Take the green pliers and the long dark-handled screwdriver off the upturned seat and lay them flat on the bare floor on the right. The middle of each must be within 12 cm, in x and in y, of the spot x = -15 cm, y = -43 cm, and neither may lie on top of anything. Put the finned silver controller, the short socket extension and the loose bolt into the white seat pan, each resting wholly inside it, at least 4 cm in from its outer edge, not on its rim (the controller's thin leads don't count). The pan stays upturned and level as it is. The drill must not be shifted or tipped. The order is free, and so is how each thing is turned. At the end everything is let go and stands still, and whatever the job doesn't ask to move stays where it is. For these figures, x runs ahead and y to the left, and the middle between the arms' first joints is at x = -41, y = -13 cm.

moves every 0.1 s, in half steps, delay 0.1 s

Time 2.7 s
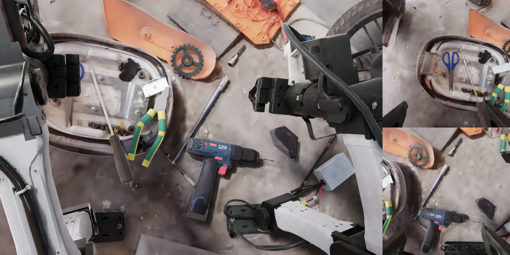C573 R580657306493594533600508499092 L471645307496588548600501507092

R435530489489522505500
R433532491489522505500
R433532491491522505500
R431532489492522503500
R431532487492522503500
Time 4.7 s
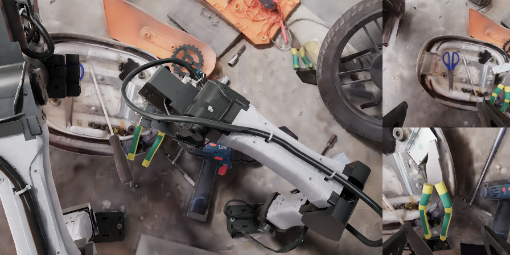C573 R530681293489599512594514469092 L471645307496588548600501507092

R466492502501504508500
R466492500501504508500
R466494500499504506500
R466492500501504508500
R466492502501504508500
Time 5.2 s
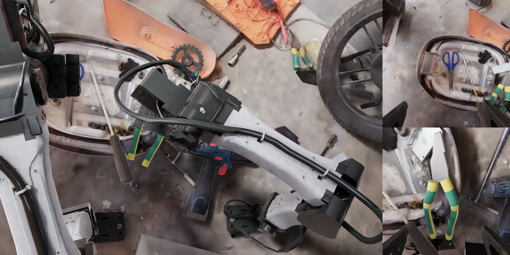C573 R527682293488599511593515467092 L471645307496588548600501507092

R474490503501502506500
R477490504
R479488504
R481488504
R481488504
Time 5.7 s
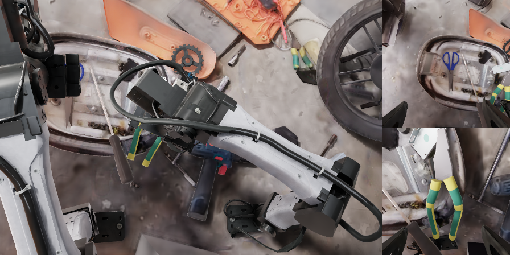C573 R525682292487599511593516466092 L471645307496588548600501507092

R481488504
R486490502
R492494501
R496498500
hold
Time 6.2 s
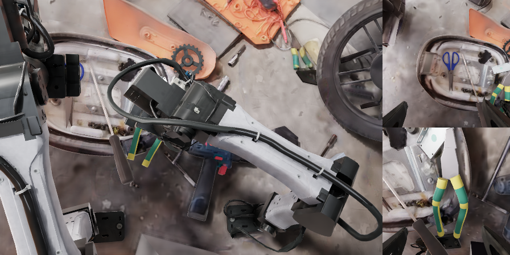C573 R523681293485598512592518466092 L471645307496588548600501507092

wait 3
R496522502494502497500
R492542501489504493500
R494540499489502493500
R498538500489502491500
R502530500493502493500
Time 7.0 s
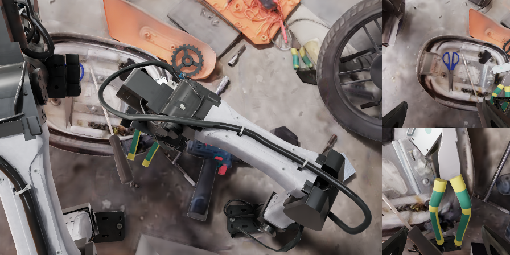C573 R522687292489599507593513465092 L471645307496588548600501507092

R504532502493502491500
R506532503493502491500
R506524503495502493500
R506518503495502493500
R506516503497502494500
